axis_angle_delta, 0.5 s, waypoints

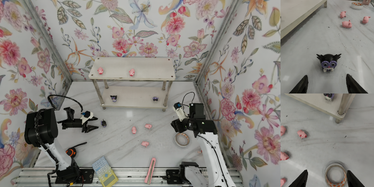R 245 -271 175, 51 24 -82, 42 -91 0, 65. L 303 240 49, 22 -88 -43, -97 -26 4, 65. Camera -125 -57 876, 64 0 -77, 0 -100 0

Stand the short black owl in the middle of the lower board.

right position: 0.0 0.0 -0.1; rotation: 0.12 0.99 0.04 0.1; gripper: 6.6
left position: 0.2 -2.6 -1.9; rotation: 0.95 0.27 0.14 0.4; gripper: 6.4
